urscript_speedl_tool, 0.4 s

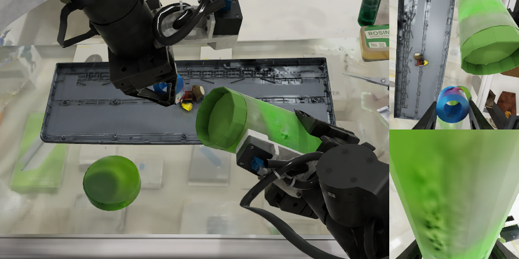R 78 604 388, -35 33 88, 52 -71 48, 72. L -72 512 416, 25 97 4, 15 0 -99, 37. Camera 694, -6 82 56, 100 7 0

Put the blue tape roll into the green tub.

speedl(in_tool([0.000, 0.000, 0.000, 0.00, 0.00, 0.00]), a=5) # right
rq_move(85) # right
speedl(in_tool([0.016, 0.055, -0.008, -0.02, -0.02, -0.01]), a=5) # left
rq_move(166) # left
